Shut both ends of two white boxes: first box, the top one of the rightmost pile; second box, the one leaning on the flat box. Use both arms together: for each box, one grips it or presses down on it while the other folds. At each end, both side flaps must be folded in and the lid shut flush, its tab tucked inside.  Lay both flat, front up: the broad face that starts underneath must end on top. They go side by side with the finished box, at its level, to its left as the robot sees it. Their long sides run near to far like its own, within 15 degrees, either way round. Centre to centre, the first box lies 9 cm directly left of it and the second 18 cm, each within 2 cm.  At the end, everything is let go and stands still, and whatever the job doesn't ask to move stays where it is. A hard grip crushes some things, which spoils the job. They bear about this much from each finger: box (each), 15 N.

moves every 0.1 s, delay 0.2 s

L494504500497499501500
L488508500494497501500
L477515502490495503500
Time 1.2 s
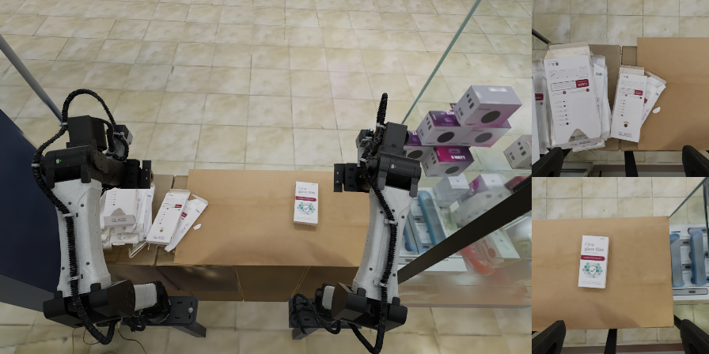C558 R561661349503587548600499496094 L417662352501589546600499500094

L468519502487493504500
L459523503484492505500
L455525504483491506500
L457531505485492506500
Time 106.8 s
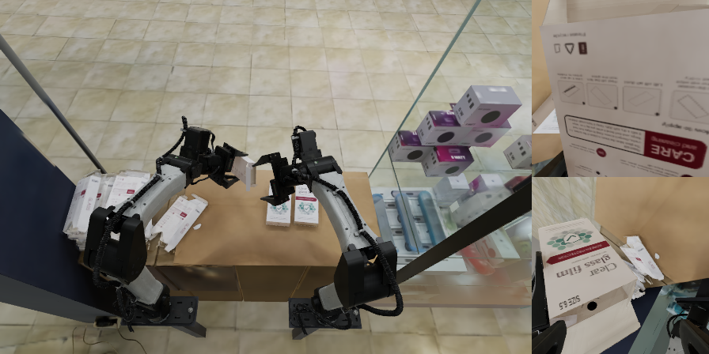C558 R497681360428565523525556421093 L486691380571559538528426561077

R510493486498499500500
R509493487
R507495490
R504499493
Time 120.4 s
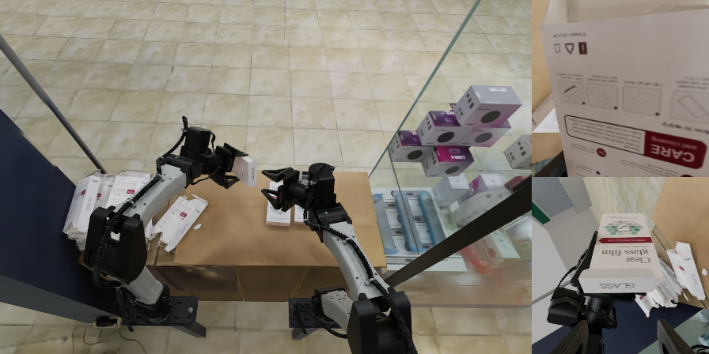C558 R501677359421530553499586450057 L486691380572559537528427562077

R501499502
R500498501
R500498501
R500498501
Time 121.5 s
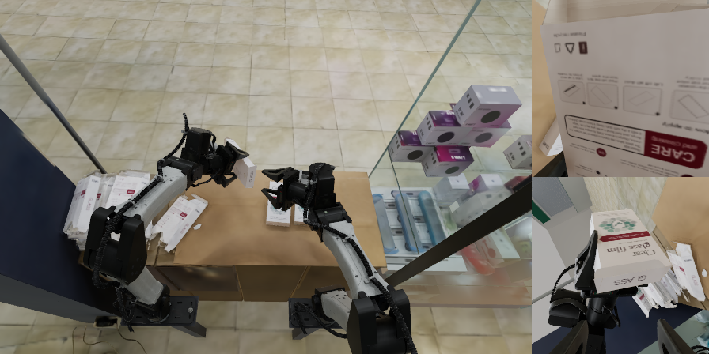C558 R501677360421530553500587450057 L485692382568558544544419539077

R509489494500506497500 L496481509560521534500
R509488494500506497500 L496481509560520535500
R509490495500506497500 L496481508559519536500
R509491496499507497500 L497479507560518536500
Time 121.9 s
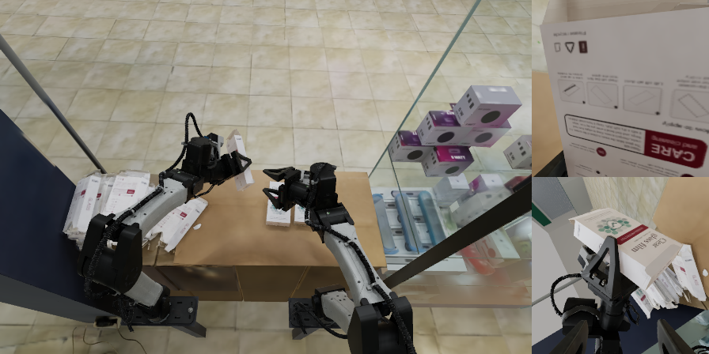C558 R502675359423531555499587450057 L485693383565553555569429487077

R509493498499507497500 L497477506560517537500
R508492499500507497500 L497476506560516537500
R508493502500506497500 L497475505561515538500
R507493504501506497500 L497473504561514538500
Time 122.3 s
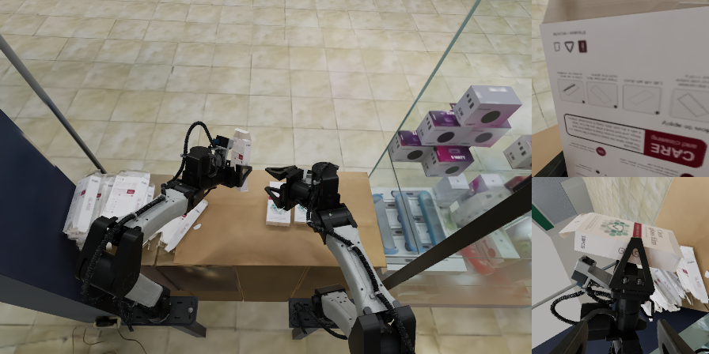C558 R504672358425532558499587451057 L485693384563543565577471444077

R506495507501505497500 L497474503561512538500
R506499509501505497500 L497475502560511538500
R505503510500504498500 L497480501559510539500
R505505512499504498500 L497486501558509540500
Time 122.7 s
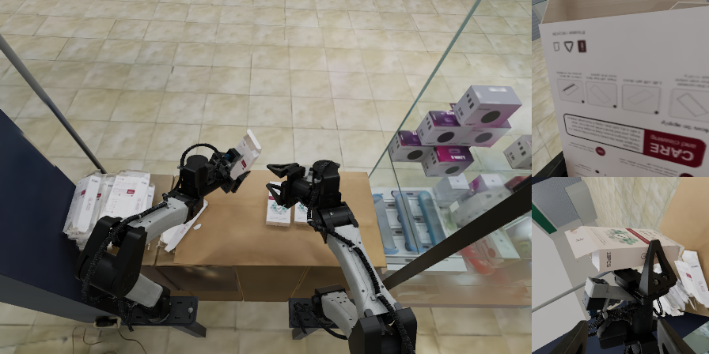C558 R505670360427532561498588453057 L485691384564528572565530430077

R504504512500504498500 L496494501551506537500
R504501512501503498500 L496496499545506534500
R504499510502503499500 L495499498535504527500
R504498509502503499500 L494502497527503523500
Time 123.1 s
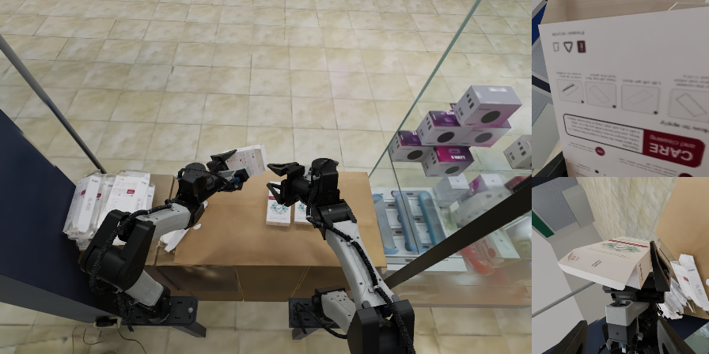C558 R505673362428534561499586450057 L485690385565515575538579452077

R503497507502503499500 L495503497518502515500
R503497506502503499500 L496502496512501509500
R503496505502503499500 L496500496508501504500
R503496505502503499500 L496501496505500502500
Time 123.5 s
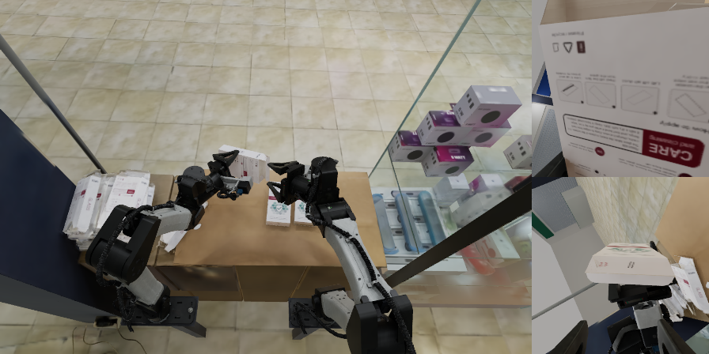C558 R505674363429535561499586450057 L485691385565510575518594472077

R503496504502502499500 L496502496503500500500
R503496504502502499500 L496503496
R503497504502502499500 L497502497
R502498503 L498500499
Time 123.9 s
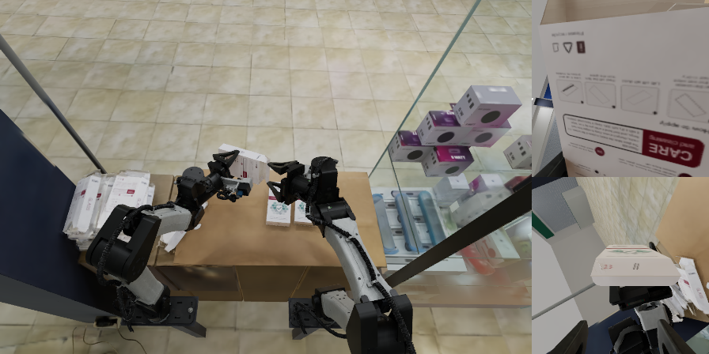C558 R505673363429534561499587450057 L484690385565508575516596475077

R501499502
hold
hold
hold
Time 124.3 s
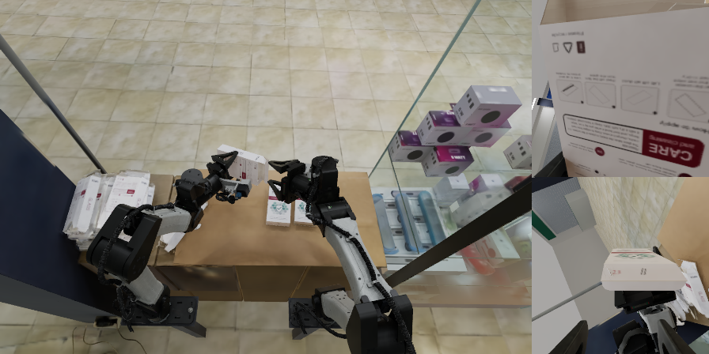C558 R506673364430534563499587451057 L484690384565507575517596477077

hold
R493500505502499501500
R487499511504498502500
R481502514503498502500
R477504513
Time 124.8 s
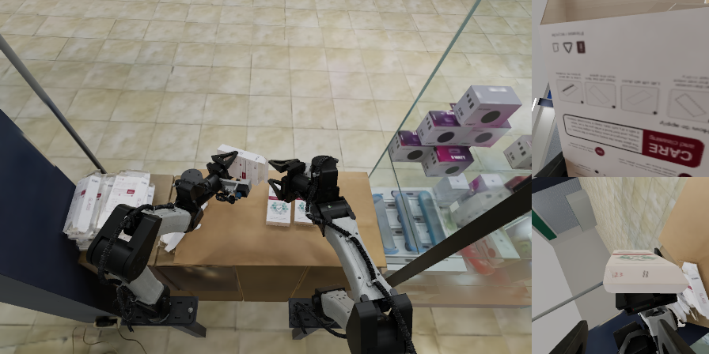C558 R506673366431533564499588452057 L484690384565506575517596477077

R481503510500498502500
R489503508499498503500
R497504507
R500506507 L503499498
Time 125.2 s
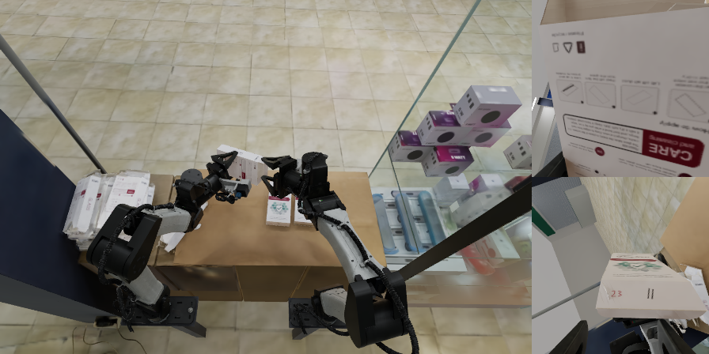C558 R501676370429533562500588453057 L483691385565507576517596477077

R502508506 L503499498
R505511506 L505498497
R505513505498501501500 L505498497
R505515503 L505498497
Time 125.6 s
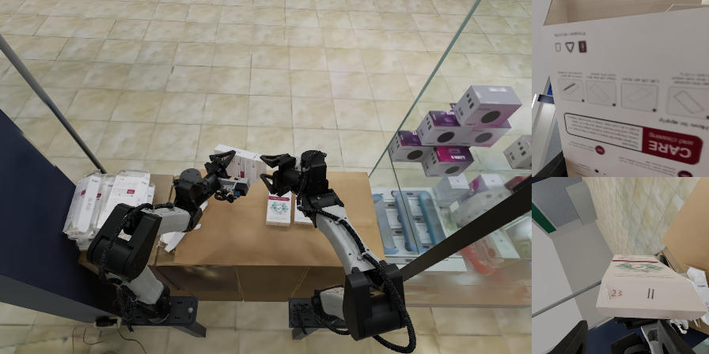C558 R500676372428531561500589454057 L482691385563507577517596477077

R504517499496501500500 L504498497
R503518497496500500500 L504498497
R503518496496500500500 L502498498
R502518496496500500500 L501498499
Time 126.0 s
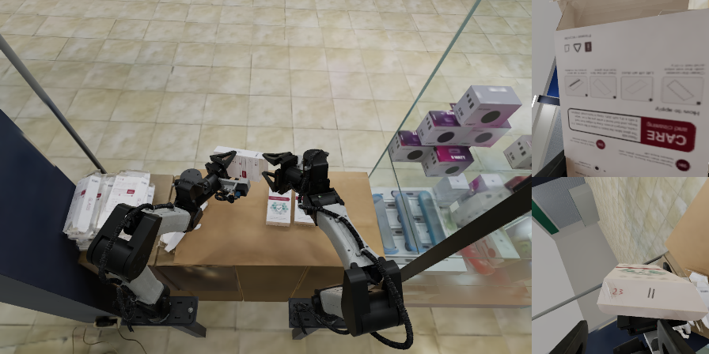C558 R502677374428530563499589455057 L483691385564507577517596477077

R502518495495500500500
R501518495495500499500
R501518495495500499500
R501516496495500499500 L499497500
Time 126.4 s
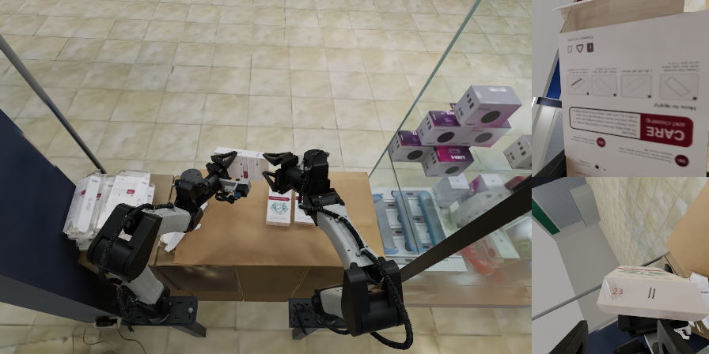C558 R502677374429530563499590456057 L483691384565508575516596476077

R501514496495500500500 L499495501
R501510497496500500500 L498494501
R501507498497500500500 L498493501
R500504499 L498493502
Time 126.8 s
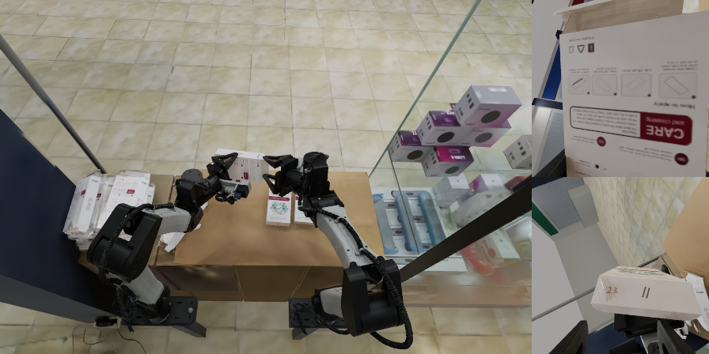C558 R502679373429531563499589454057 L484693384566509575516595474077

L498494502
L498494502
L498494502
R502500501 L498494501
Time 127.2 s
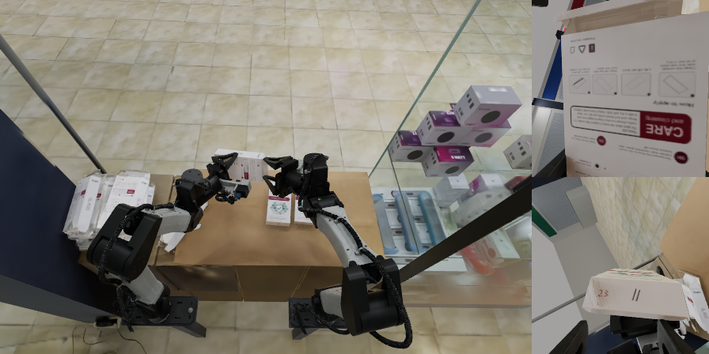C558 R502681373429532562499588453057 L484692384566509575516595474077

R504499503500499502500 L498495501
R507500504 L498495501
R508500505501500503500 L498496501
R508498505502500503500 L499496501
R507498505503500503500 L499497501
R506499506502500503500 L500498500
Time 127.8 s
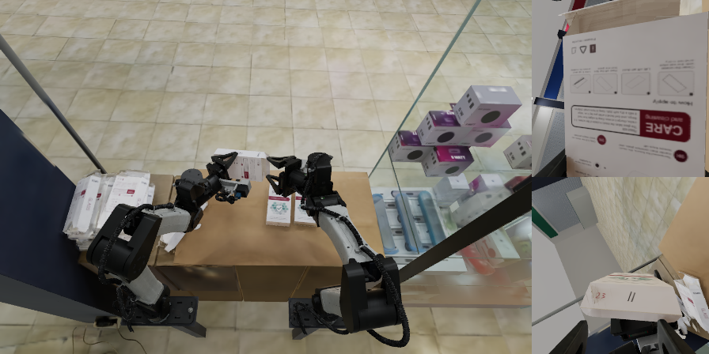C558 R505681374429532563497588452057 L483692384565508575516596476077

R505500506503500503500
R505500507503500503500
R504501508503499503500
R502501507502499503500
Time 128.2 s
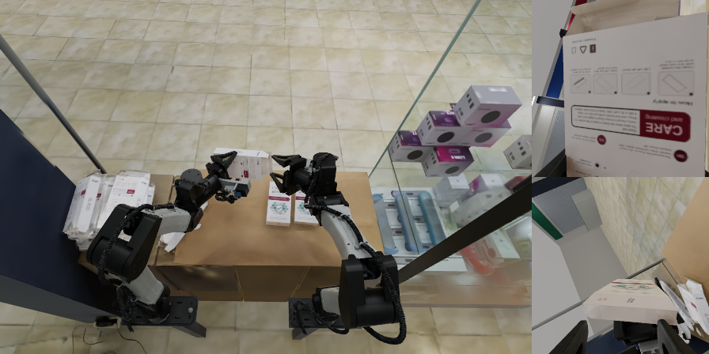C558 R509682377430529565494589454057 L483691385564507576517596477077

R500502504501498503500
R500499499501497503500 L501503500
R503494497502497503500 L501508500497501502500
R507487496504498502500 L501512500496501502500
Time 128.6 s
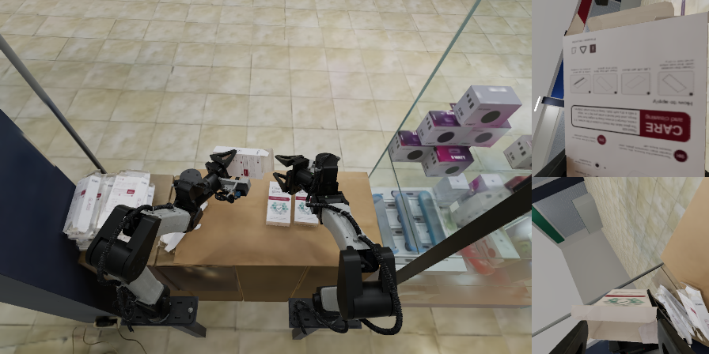C558 R511685379431530565492587452057 L483688385564504576518596480077

R508484495505498502500 L501511500496501502500
R504484494505498501500 L501511500496501502500
R500485493505497501500 L500511501496500502500
R497484493505497501500 L500511501496500502500
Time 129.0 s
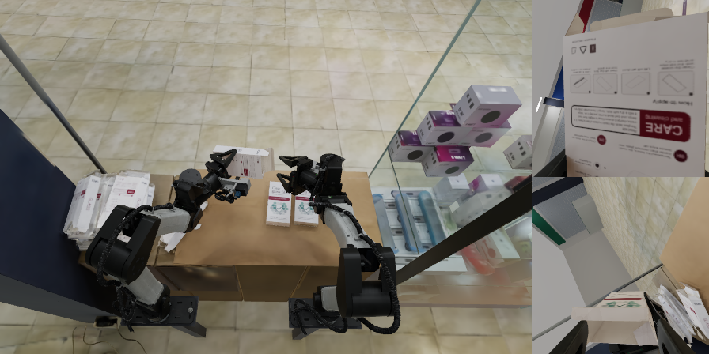C558 R515686379431530566490586451057 L483688384565504576518596480077

R497484493505497501500 L500509501497500502500
R498484494505498500500 L499507501
R498484494505498500500 L500504501
R498486495505498500500 L500503501
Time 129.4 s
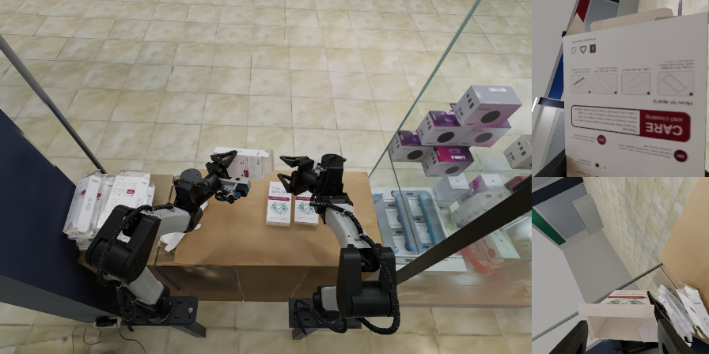C558 R514686378430530565490586451057 L483690384565506576517596477077

R498492498503498500500 L500502501
R499497500
hold
hold
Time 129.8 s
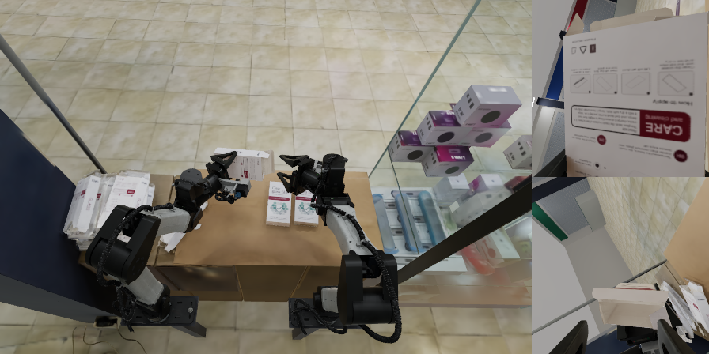C558 R514682377429527565491588453057 L483690384565507575516596477077

hold
hold
hold
L500498501
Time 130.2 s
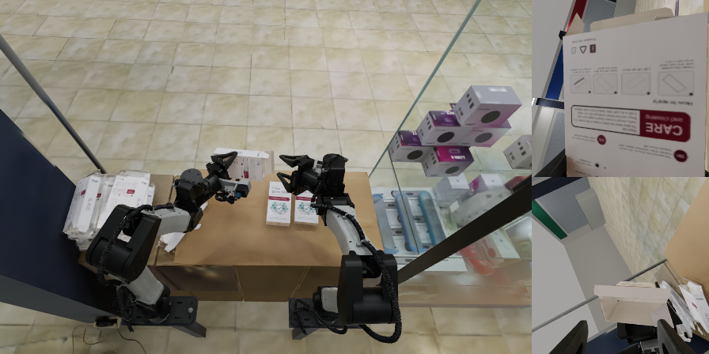C558 R514682377429527565491588454057 L483691384565508575516596476077

L500498501
R497504498496497500523 L500498501
R493508494492494499523 L500498501
R488508494493492497525 L500498500
R484507496495491496514 L500498500
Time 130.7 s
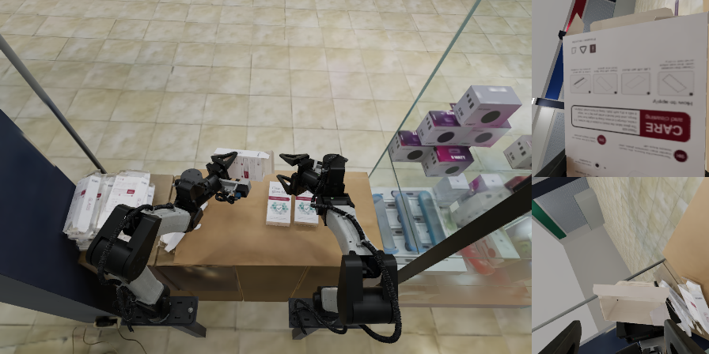C558 R514683376428528564492588452073 L483691384565508575516596476077

R480508499496491495507 L500498500
R476508500497492495500 L500498500
R477507501498493496500 L500498500
R481506501499495496500 L500498500
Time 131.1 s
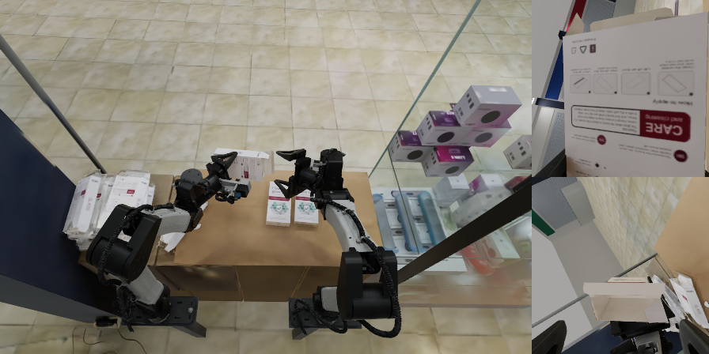C558 R511683376425533558498586449093 L483691384565508575516596476077

R488505502499498497500 L500498500
R492503503 L500498500
R495503504 L500498500
R496503504 L500498500
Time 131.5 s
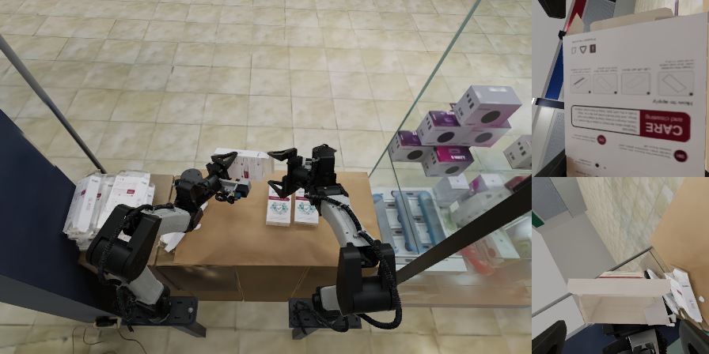C558 R506684375423535553503585448093 L483691384565508575516596476077

R496503504 L500498500
R496503504 L500498500
R497503504 L500498500
R499503503 L500498500
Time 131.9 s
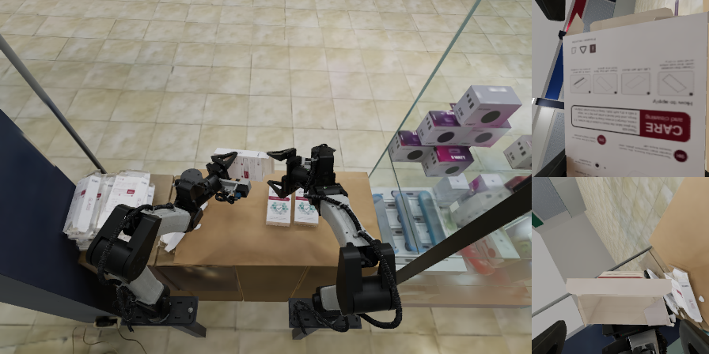C558 R505684376423536553504585448093 L483691384565508575516596476077

R500502502
L500498500
hold
hold
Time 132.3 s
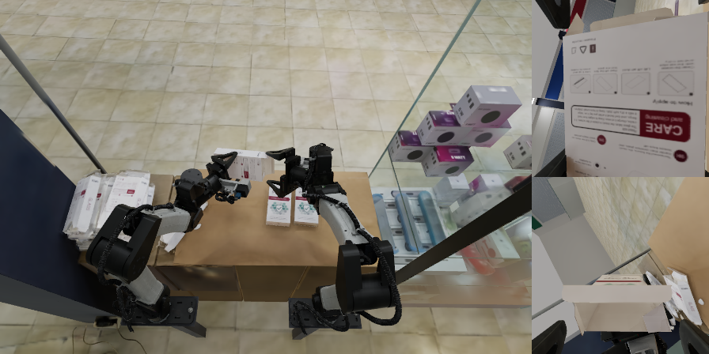C558 R505685376424537553504585448093 L483691384565508575516596476077

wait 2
R500500500500499501483
R499500500500499501483
R499499500501499501472
R499498500501499501480
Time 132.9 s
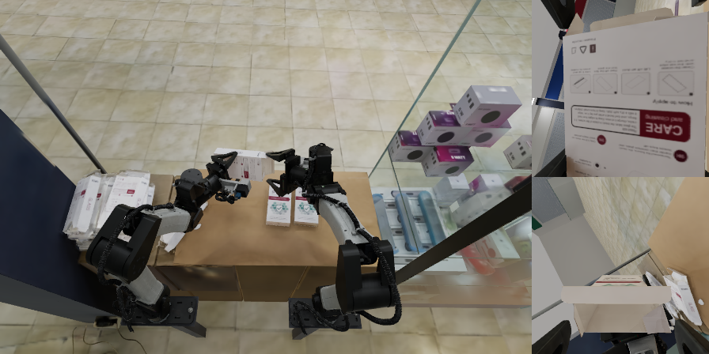C558 R505685377424537553504585447081 L483691384565508575516596476077

R498499500501500501490
R497500500
R493500501
R491502503
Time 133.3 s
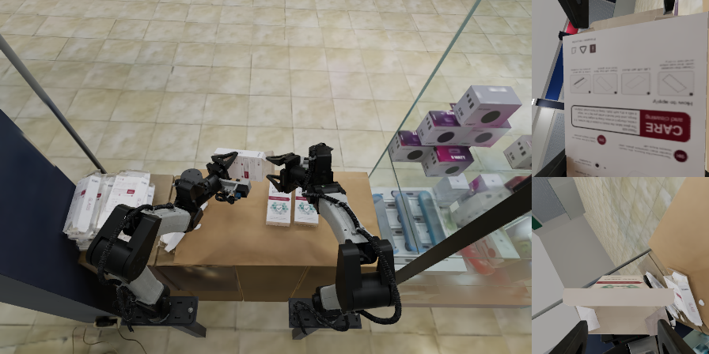C558 R505685377424537553504585448057 L483691384565508575516596476077

R491504502499501500500
R495505502498501500500
R497506500496501498500
R498508498494499496500
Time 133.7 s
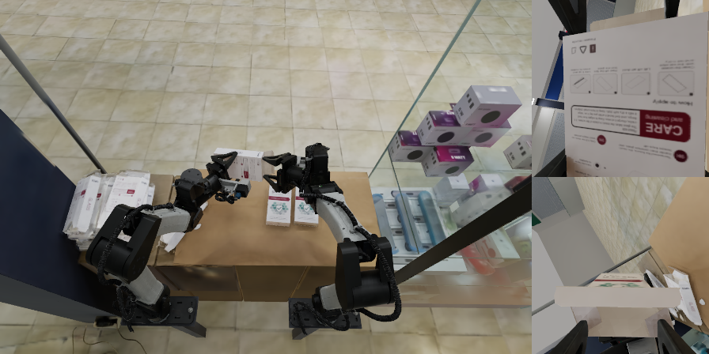C558 R502685377423536552505586449057 L483691384565508575516596476077

R499506499494499495500
R500505498495498494500
R500504498498498496500 L501499499
R499503498499498497500 L502499499
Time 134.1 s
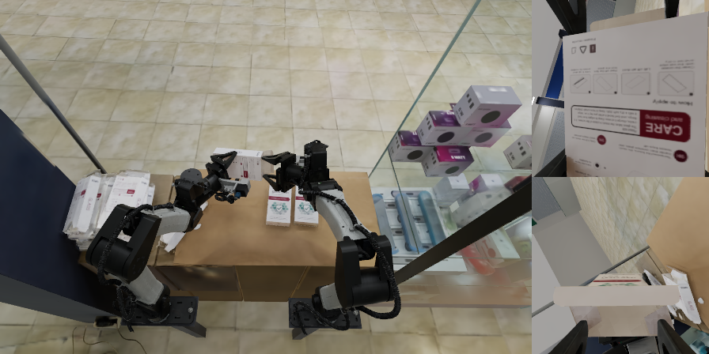C558 R502685377423539551507584446057 L483691385564508576516596476077

R508500494499498499500 L502499499
R517498489499498501500 L502499499
R527496488499498503500 L502499499
R535492487500498504500
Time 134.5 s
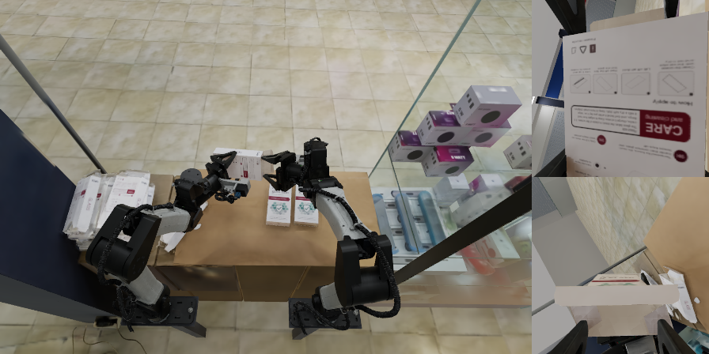C558 R502685377423541549510584446057 L483691385564508576516596476077

R532494493501498505500
R526498498502496505500
R513500497501495504500
R505502496500496503500
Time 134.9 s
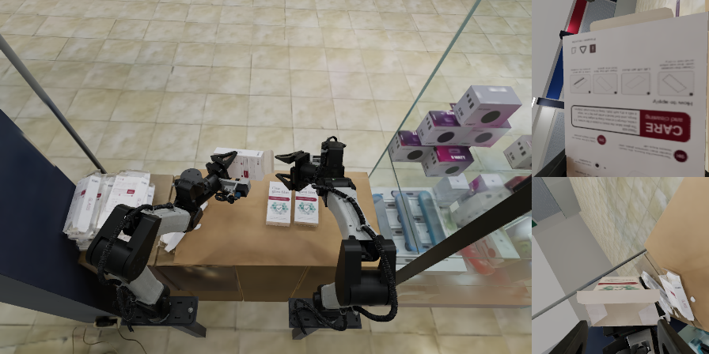C558 R513684377423538551506584447057 L483691384565507576516596477077

R501500495500496502500
R501499496
R501500497
R502500497
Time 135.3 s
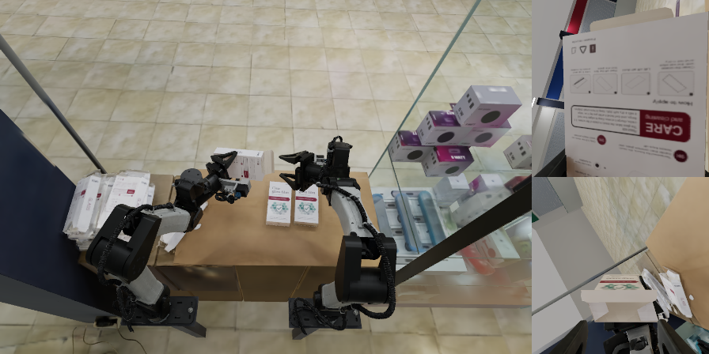C558 R515684377421536549506585448057 L483691384565507576516596477077

R502501498
R502501498
R501501499
hold
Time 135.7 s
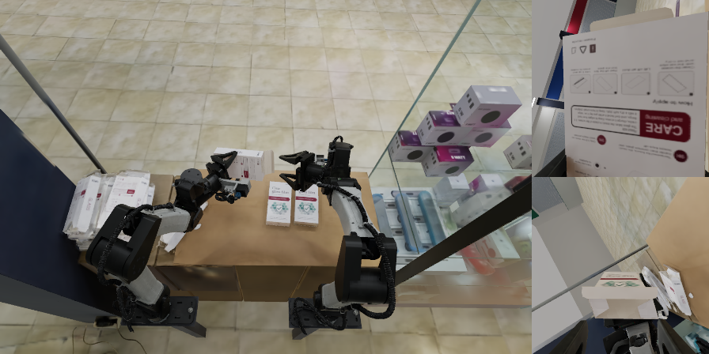C558 R515684377420535548506586449057 L483691384565507576516596477077

hold
hold
hold
hold
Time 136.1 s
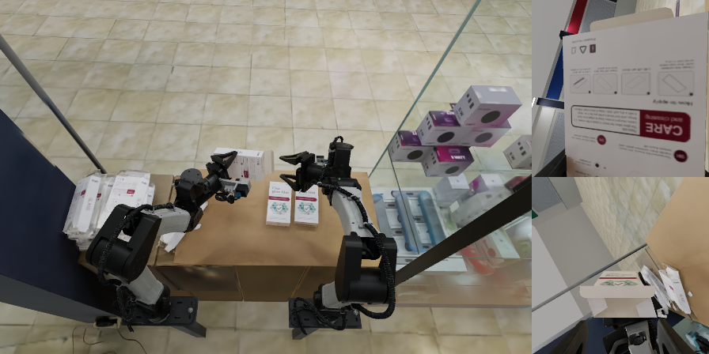C558 R515684376419535548506585448057 L483691384565507576516596477077

R499497500503499502500 L503497497502508498500
R497494500505498504500 L507495493505516497500
R498496499506496506500 L506495493505519496500
R499500497505495508500 L501501497504518496500
R500508498502493509500 L498507499501514497500
R499512499500491510500 L498509500500512497500
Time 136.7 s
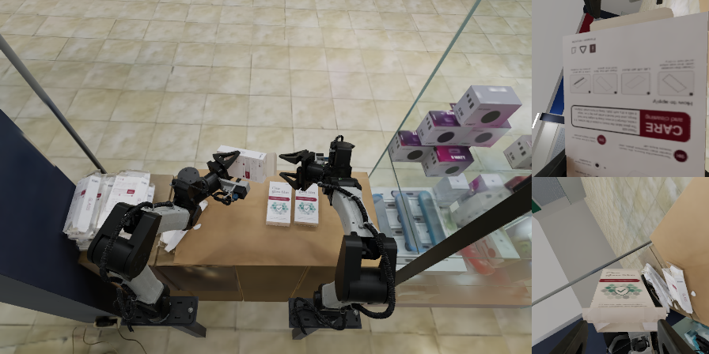C558 R515682377417529547505588453057 L485688383576501565516597480077

R495512503501491509500 L498509500498509497500
R492511505501491508500 L496510502497506498500
R486509508501493506500 L495511503496503498500
R483508510501494505500 L494512505496500499500
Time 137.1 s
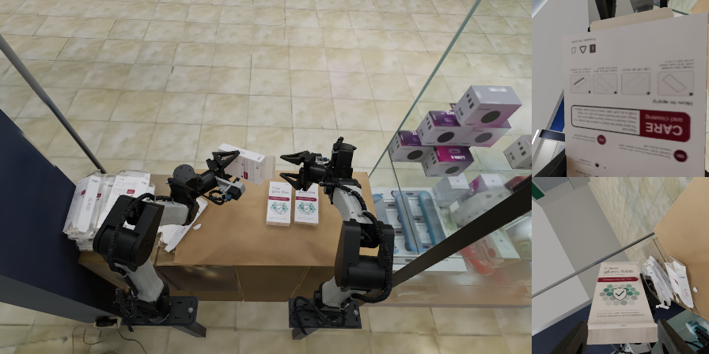C558 R515685378412523541501588453057 L486688382582498558516597481077

R481503510501497503500 L494513505495499499500
R478499508502498502500 L494513505495499500500
R481495505502499502500 L494513505495499500500
R485496504501500501500 L494513505495499500500
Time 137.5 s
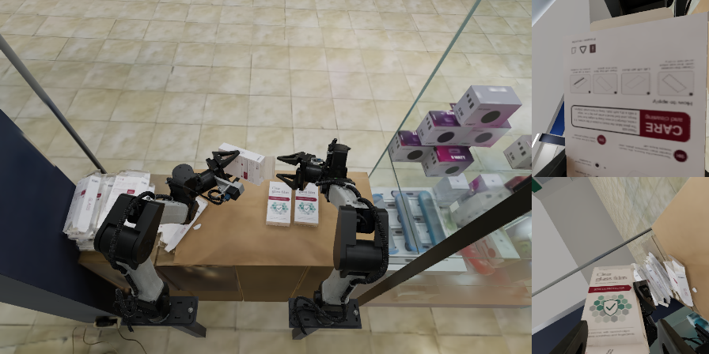C558 R511691381409520536500587451057 L486687382583497556517597481077

R491498504 L494514505495499500500
R494499504 L495512504495499500500
R495500504 L497508502496499499500
R495500504 L499503500
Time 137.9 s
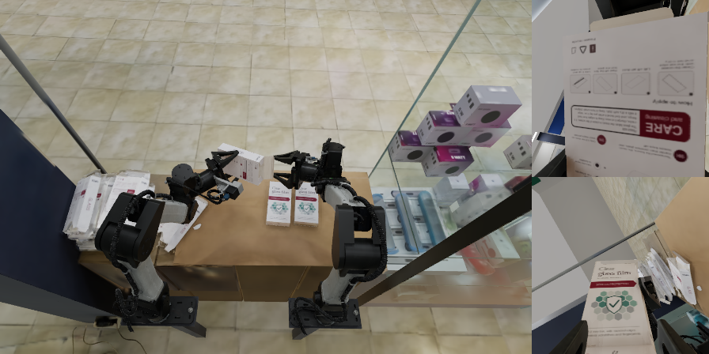C558 R509690381408519535500587452057 L484689383583498556517596479077

R495500504 L500503500
R495500504 L500503500
R496500503 L500503500
R498500503
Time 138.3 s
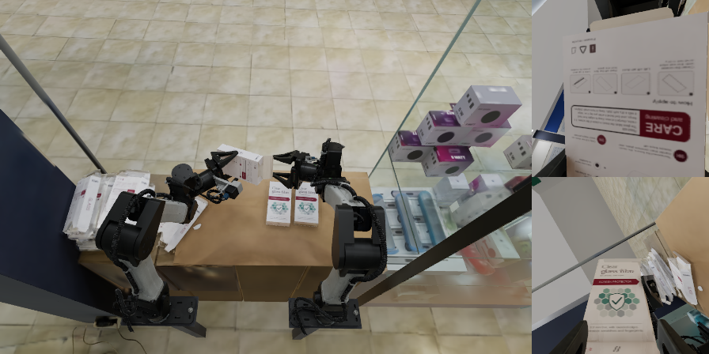C558 R508689381408519535500587452057 L484690384582498557517596477077

hold
hold
hold
hold
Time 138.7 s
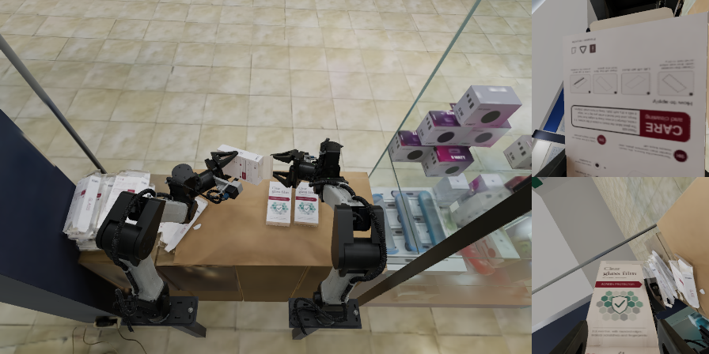C558 R507689382409519536499588452057 L484690384582499557518596477077

hold
R499499498499501499500
R498498497499503498500
R498498495499506497500
R500497493499508496500
R505496491499513494500
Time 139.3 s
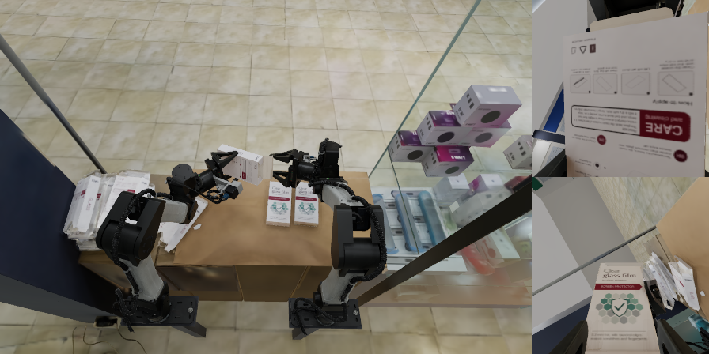C558 R507690383410521538500587452057 L484690384582499557518596477077

R509494491499517491500
R511495490499521489500
R512498490498523488500
R512502488497524488500
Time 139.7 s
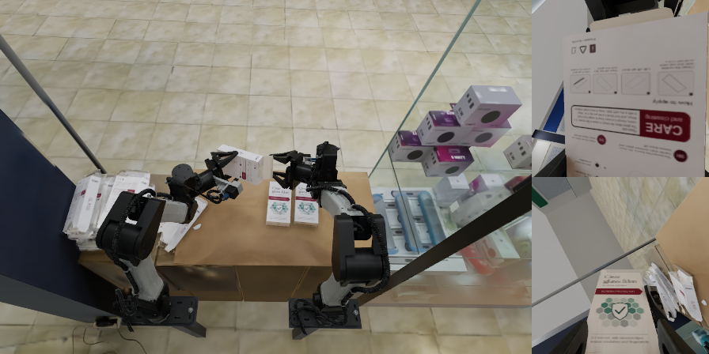C558 R507688382416526548500588452057 L484690384582499557518596477077

R511504487497524488500
R508503484497522489500
R504501482497519490500
R499500479497514492500
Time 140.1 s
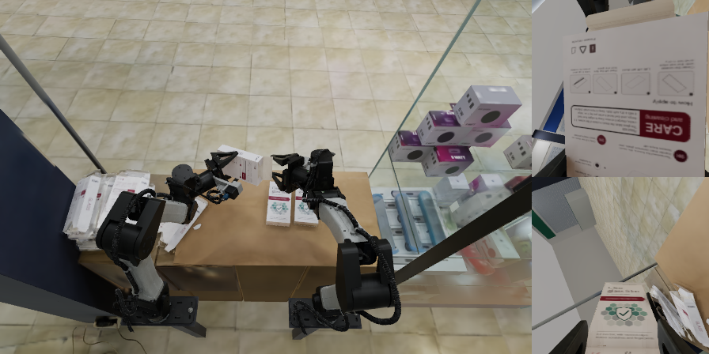C558 R508686380432534565499588453057 L484690384582499557518596477077

R495501477496509493500
R494503480495505494500
R493505483494503495500
R492503489494501495500
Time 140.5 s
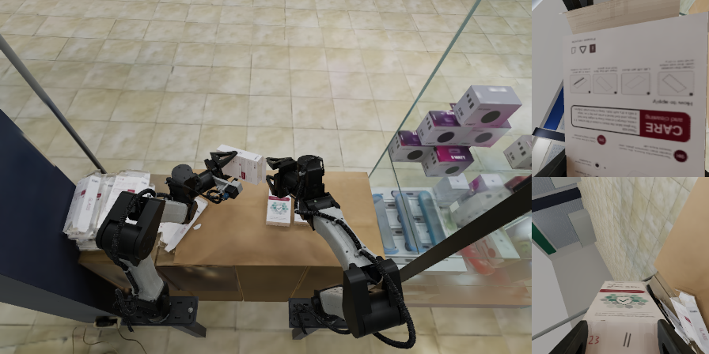C558 R504684375441539571501588453057 L484691384582499558518596477077

R488497493496500495500
R490493497499500497500
R491492500
R492494498500498500500 L502499499
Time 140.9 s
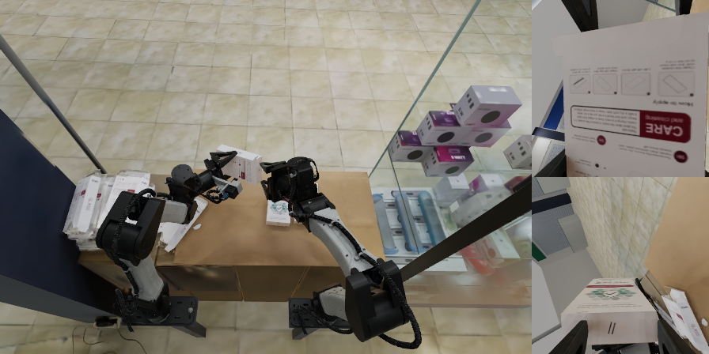C558 R500686372444546569505585448057 L483691384581499558518596477077

R493495496500497501500 L503499498
R498493487499494502500 L504499496500503501500
R503490479499491504500 L505500495500504501500
R504487478500481509510 L507501493498510501500
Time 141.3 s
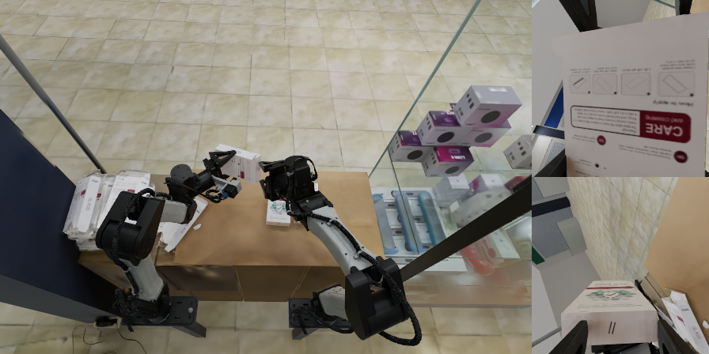C558 R500686373445547570505585447057 L483691385581499559518596477077

R503485478502471514510 L508502491497515501500
R507492485503469514516 L506502494495517501500
R505497487504468514511 L503502499494517500500
R500500490505468513516 L498503502493515500500
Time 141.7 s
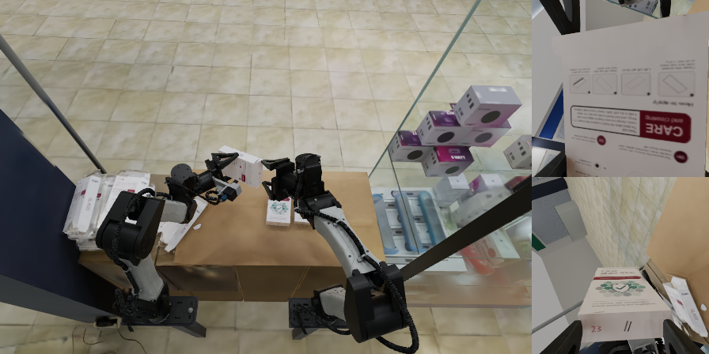C558 R502682371433541562504585447069 L485691382586499551516596475077

R498497493507469514510 L496504502492514500500
R494490498510469515511 L497504501491515500500
R492485503512470516507 L497503501491515500500
R488485507514471516500 L497504502490514500500
